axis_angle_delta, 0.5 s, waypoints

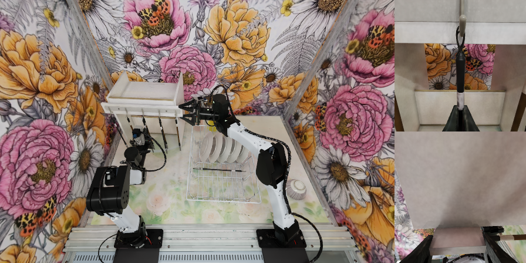R 461 129 329, 15 99 -1, -1 -1 -100, 60. L 436 315 228, 98 -6 17, -6 -100 0, 6. Camera -128 59 873, 65 0 -76, 0 -100 0

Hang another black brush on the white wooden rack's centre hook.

right position: 0.0 0.0 0.0; gripper: 5.1
left position: -1.0 -0.2 -0.4; rotation: 0.39 0.92 -0.07 1.5; gripper: 1.7
